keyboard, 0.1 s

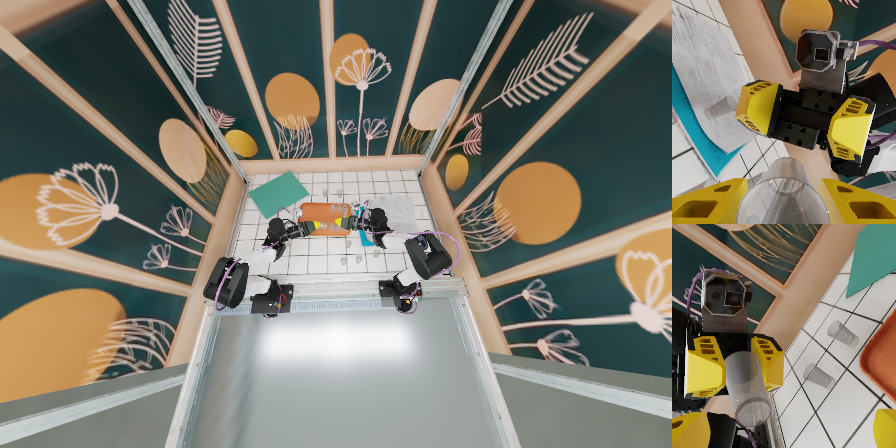R 2 753 445, -97 5 23, 18 80 57, 70. L -98 747 419, 93 6 36, 22 -88 -41, 31. Camera 946, -2 87 49, 100 2 0

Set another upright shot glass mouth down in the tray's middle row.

R> a4 r3 s2 k1 e1 j2 L> d6 r2 w1 l2 x14
